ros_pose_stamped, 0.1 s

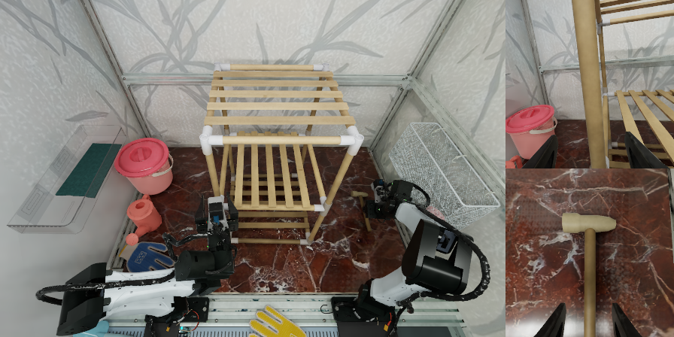R 343 -419 60, 51 -2 -86, -5 -100 -1, 43. L 215 160 352, 98 15 16, 16 -99 -5, 61. Camera -120 64 893, 63 -1 -78, 0 -100 1
right_pose: {position: {x: 0.3429, y: -0.4186, z: 0.0602}, orientation: {x: 0.964, y: -0.027, z: 0.263, w: 0.004}}
right_gripper: {position: 0.0434}
left_pose: {position: {x: 0.2152, y: 0.1603, z: 0.3516}, orientation: {x: -0.648, y: -0.035, z: -0.757, w: 0.079}}
left_gripper: {position: 0.0611}

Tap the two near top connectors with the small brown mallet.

right_pose: {position: {x: 0.3414, y: -0.4195, z: 0.0269}, orientation: {x: 0.964, y: -0.029, z: 0.265, w: 0.005}}
right_gripper: {position: 0.0424}
left_pose: {position: {x: 0.2383, y: 0.1599, z: 0.3607}, orientation: {x: -0.644, y: -0.075, z: -0.755, w: 0.101}}
left_gripper: {position: 0.0608}
